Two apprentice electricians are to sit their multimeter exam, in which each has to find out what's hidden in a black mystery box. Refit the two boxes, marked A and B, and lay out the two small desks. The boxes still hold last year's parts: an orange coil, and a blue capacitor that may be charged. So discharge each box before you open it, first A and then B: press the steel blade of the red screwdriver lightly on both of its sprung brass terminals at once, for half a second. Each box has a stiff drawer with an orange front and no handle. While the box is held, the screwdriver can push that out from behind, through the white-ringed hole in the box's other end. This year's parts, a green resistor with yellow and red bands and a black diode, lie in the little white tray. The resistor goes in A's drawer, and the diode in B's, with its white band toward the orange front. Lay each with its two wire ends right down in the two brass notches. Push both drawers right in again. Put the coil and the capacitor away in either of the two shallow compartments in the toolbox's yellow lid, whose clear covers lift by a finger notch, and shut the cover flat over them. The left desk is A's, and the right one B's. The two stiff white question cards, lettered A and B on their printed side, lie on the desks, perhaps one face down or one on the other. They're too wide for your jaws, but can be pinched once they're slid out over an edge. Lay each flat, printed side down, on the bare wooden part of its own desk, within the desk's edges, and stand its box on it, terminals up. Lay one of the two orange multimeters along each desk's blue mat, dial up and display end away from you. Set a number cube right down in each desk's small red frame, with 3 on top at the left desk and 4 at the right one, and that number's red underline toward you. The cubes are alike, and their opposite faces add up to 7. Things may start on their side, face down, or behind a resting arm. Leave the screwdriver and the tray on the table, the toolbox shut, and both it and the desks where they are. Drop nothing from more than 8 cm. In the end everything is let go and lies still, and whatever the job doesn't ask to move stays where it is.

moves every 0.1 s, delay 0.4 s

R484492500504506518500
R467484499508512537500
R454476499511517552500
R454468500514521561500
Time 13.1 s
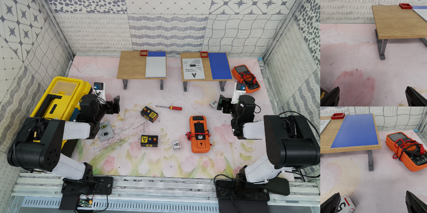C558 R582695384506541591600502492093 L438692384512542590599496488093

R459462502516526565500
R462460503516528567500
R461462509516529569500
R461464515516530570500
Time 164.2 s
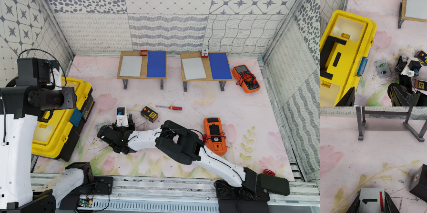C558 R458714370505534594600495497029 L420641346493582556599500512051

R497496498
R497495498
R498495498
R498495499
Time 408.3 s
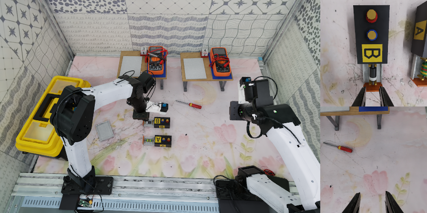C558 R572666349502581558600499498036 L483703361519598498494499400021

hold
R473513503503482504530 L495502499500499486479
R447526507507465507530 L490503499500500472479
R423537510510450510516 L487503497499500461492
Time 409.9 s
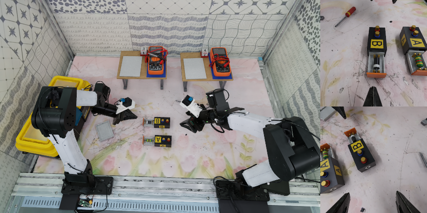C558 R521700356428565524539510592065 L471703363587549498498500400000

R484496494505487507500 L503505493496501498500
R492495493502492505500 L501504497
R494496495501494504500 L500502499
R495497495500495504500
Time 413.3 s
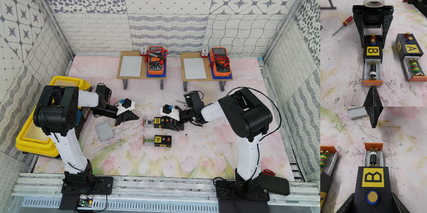C558 R501713359415552503502498600044 L473703361590544496496499400000

hold
R500501498
hold
hold
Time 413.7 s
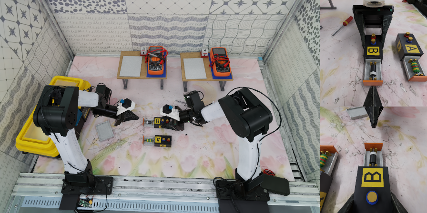C558 R501713359415552503502498600044 L473703361590544495496499400000

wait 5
L500508500
L499516501
L499523500501501499500
L499525500
L504519499
L509512499503501499500
L512506498
L514503497
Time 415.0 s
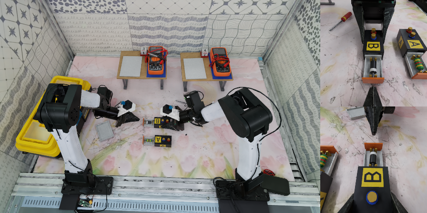C558 R501713359415552503502498600044 L473710361590544494495497400000

L515503497
L516502497
L518501497
L520500497
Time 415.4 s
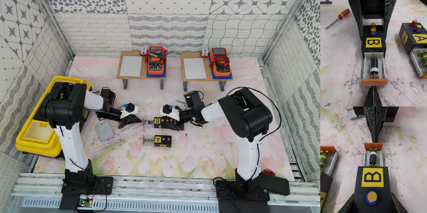C558 R501713359415552503502498600044 L476712361590543494493501400000

L521500497
L521499497
L521499497
L520499497
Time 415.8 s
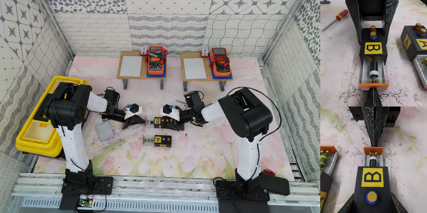C558 R502713359415552503502499600044 L481713361590544494494500400000

L520499497
L520499497
L515499498
L509499498
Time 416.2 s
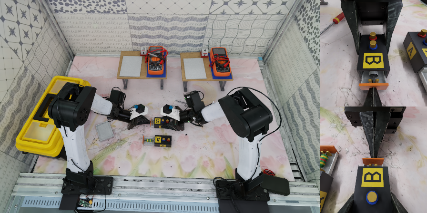C558 R502713359415552502502499600044 L487713360590544494494500400000

L506499497
L506499497
L506499497502502498500
L506499497502502499500
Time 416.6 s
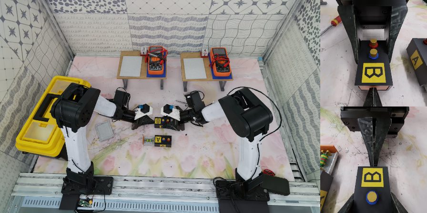C558 R502713359415552502502499600044 L491713360589545495496498400000

L506498497502502499500
L505498497502502499500
R499481500 L493498497502501499500
R499461500 L481498497502499499500
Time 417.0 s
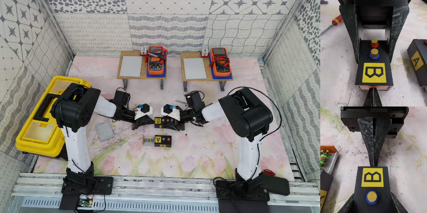C558 R502713359415552502502499600044 L491713360589544495496498400000

R503442508502504500490 L474484497
R504426519505508502490 L471469496
R513418545509522504490 L471456496499493499500
R522419565510534505490 L473450494498487500500
R535429582509546504490 L470458491494480503500
R541435591509553504490 L467469491490474505500
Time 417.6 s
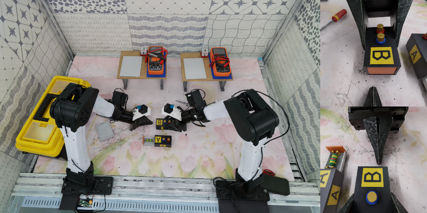C558 R505707356417556500505507600044 L485713360589546497498497400000

R542435596511556504490 L465476494488469507500
R544428600514558504490 L464479496487466508500
R546420603517559505490 L462478497487464509500
R550417603518561505490 L459478498487462509500
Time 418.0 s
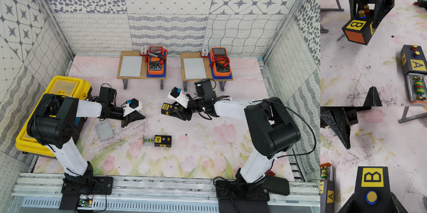C558 R515695370425560529541508591044 L478698359588546510512499401000

R553423598516560504490 L454477495485458510500
R556434591513560503490 L450478492483454511500
R545461574511547502490 L442475489480447512500
R535481559511535502490 L435469489479442513500
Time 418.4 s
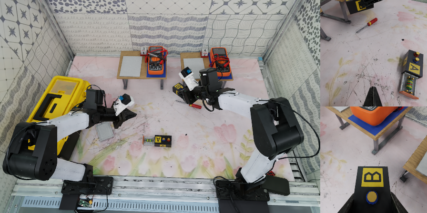C558 R527684394453561564582503557044 L469687358577554533542495410000

R523497539511522502490 L433466489480441514500
R514501529512514502490 L432470486480441514500
R508488525515509503490 L439482484482449512500
R506493520513506503490 L446489483485457511500
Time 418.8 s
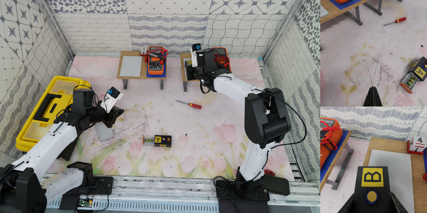C558 R538679416488560579599500515044 L456676357551566555578491438000

R506497515511505502490 L460497486490471509500
R506500512509504502490 L473499489494482507500
R506500510507504501490 L483499493498489504500
R506500508505504501490 L488496496500493503500
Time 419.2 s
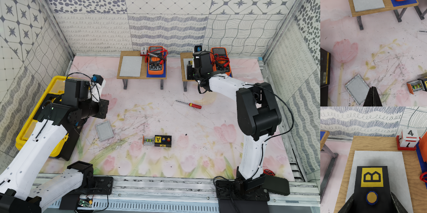C558 R540685420495558581600500507044 L442666355516579560598494481000

R506500508504503500490 L490494499502495502500
R506501506503503500490 L491493500502496502500
R506501506503503500490 L493493501502497502500
R506501506503503500490 L496494501502498501500
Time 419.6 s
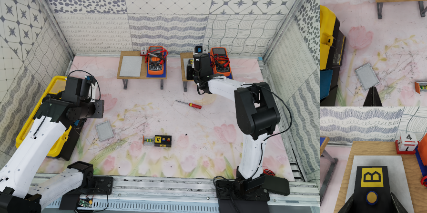C558 R540685422495554584600501506044 L437667353505583555600498494000

R506501505502503500523 L497496500
R505501503501502500523 L498498499
R505501502500502500521
R502490503
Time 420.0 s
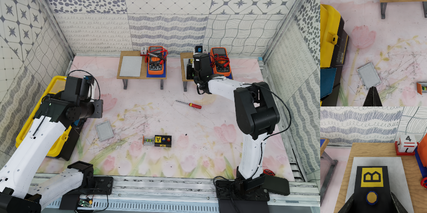C558 R540685422495552585600501505044 L436666353502583556600500496000

R502491502
R502491502
R501491502
R500491502
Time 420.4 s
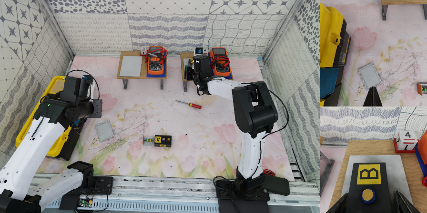C558 R541688423497553585600501504065 L435665353502582557600500496000

R499491501
R499491501
R499491501
R499492501
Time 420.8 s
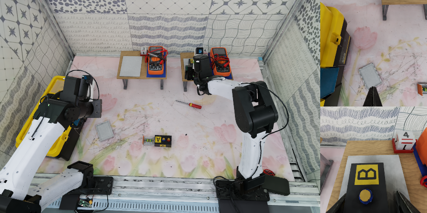C558 R542688423497553585600501503066 L435665353502582557600500497000

R499492501
R499492501
R499492501
R499492501
R498492501
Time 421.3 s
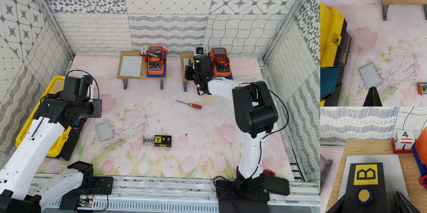C558 R542688423498553585600500502066 L435665353502582557600500497000

R498492502
R498493502
R498494502
R498495502
R498496502
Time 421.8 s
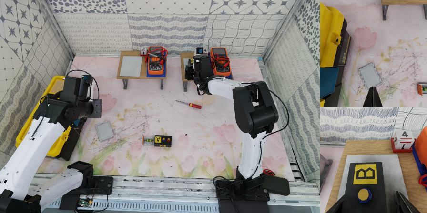C558 R542688423498553585600500502066 L435665353502582557600500497000

R498497501
R499498501
hold
hold
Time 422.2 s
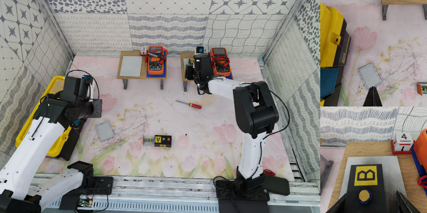C558 R542686423498553585600501502066 L435665353502582557600500497000

hold
hold
R498490496 L515515496505517496500
R496479492500498499500 L530529491509534492500
R497470489 L543541487513547489500
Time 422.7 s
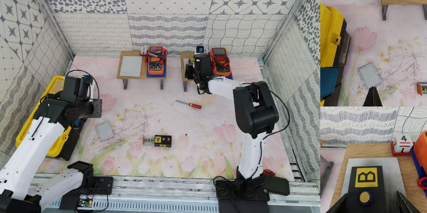C558 R542686423498552585600501502066 L435665353502582557600500497000

R499468487 L553540488515555487500
R501475478497499499500 L560536491519561485500
R503486469495499498500 L564534490521564483500
R503504451494494497500 L561530488522562482500
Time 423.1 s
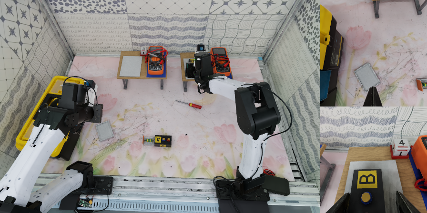C558 R542677422497549587600502502066 L440676348523579557596493471000

R501522438493490496500 L558525487522558482500
R491538429493480495500 L549518488522550483500
R479539430495471496500 L542513488522544484500
R465538430498461497500 L537510488520539484500
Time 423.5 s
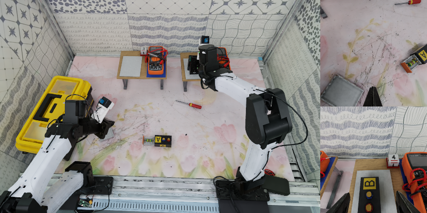C558 R544666416496546589600503503066 L453690344558570542569485429000

R456535429500455498500 L535512484517537485500
R449535427501450498500 L531511485515533486500
R447536425501447498500 L529507487515531486500
R447536423501446498500 L520501490512522488500
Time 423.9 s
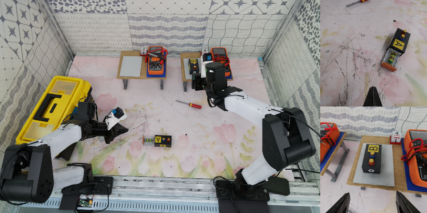C558 R542675393481552583597501522066 L465699342580557518531486406000

R449537420500446499500 L513496490508513491500
R451537416500446499500 L507493490504507493500
R454537414500446500500 L506494490501505494500
R461536420499451500500 L506495490499504495500
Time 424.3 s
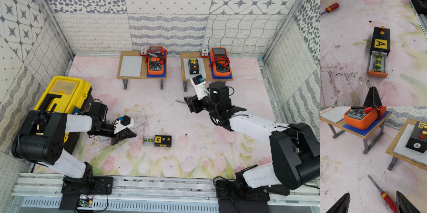C558 R530685373447552567578499563066 L472705339587549498501494400000

R467536427498456499500 L505495490498503495500
R477532439497465499500 L504497491497502496500
R483528449497471499500 L502498493497501497500
R493523463496481498500 L501500494
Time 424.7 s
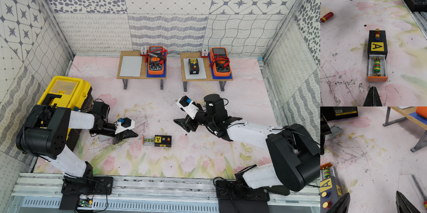C558 R515693352421551535539497592066 L473704339588547497496500400000

R498520473495487498500 L501502495
R501517479494492498500 L500503495
R502518481493494498500 L500503497
R502518481493494497500
